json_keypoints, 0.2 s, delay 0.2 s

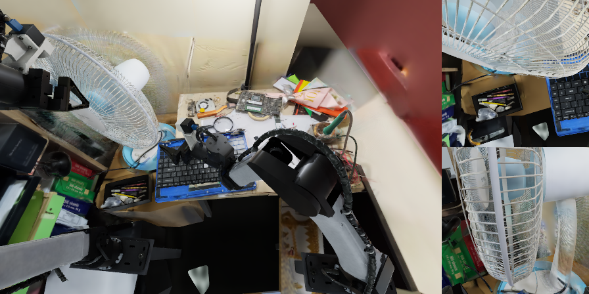R 334 188 97, 41 91 3, 91 -41 -12, 93. L 271 354 311, 45 0 -89, 1 -100 1, 93. Camera 22 -11 588, 50 7 -86, 8 -100 -4
{"right": {"points": [285.0, 79.2, 93.1, 283.1, 211.4, 103.1, 385.7, 165.5, 89.9]}, "left": {"points": [217.3, 354.3, 417.7, 271.9, 297.8, 310.9, 270.6, 411.0, 310.2]}}

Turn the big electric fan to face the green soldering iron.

{"right": {"points": [283.0, 82.7, 93.5, 278.8, 214.7, 105.8, 382.4, 170.5, 94.9]}}
